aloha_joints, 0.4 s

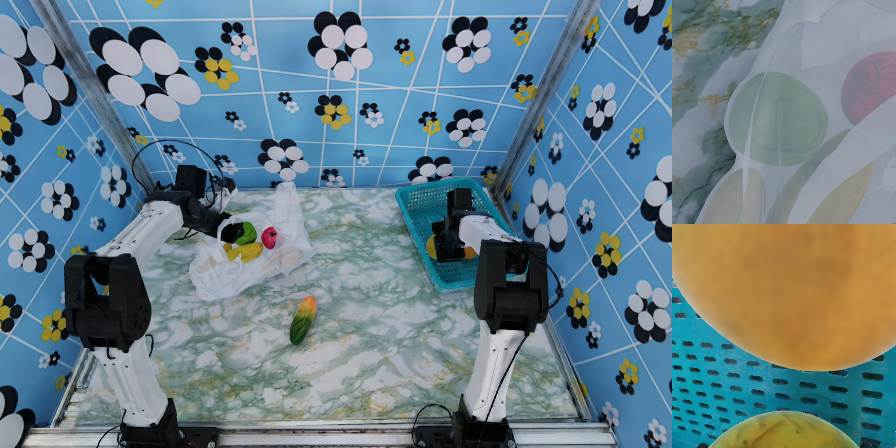R joints -4 119 84 -31 -1 80, 481 -337 45, 40 -1 -92, -91 -10 -40, 62. L joints -3 112 93 -42 10 18, 482 250 136, 45 -19 -87, -40 -92 -1, 89. Camera -117 -46 879, 63 1 -77, 0 -100 -1
[-0.046, 1.952, 1.615, -0.732, 0.170, 0.311, 0.96, -0.072, 2.074, 1.467, -0.546, -0.025, 1.401, 0.67]

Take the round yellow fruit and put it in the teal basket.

[-0.046, 1.952, 1.615, -0.732, 0.171, 0.311, 0.96, -0.076, 2.096, 1.461, -0.560, -0.009, 1.393, 0.23]
